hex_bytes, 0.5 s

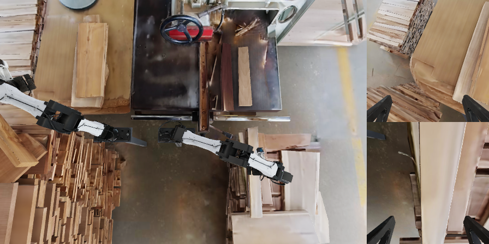R 425 1141 -72, 0 100 1, 100 0 0, 94. L -740 827 322, -33 82 47, 91 15 38, 95. Camera 1087, 0 98 17, 100 0 0

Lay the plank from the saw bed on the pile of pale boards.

8976CF62D8087FC800005800800800800800800000
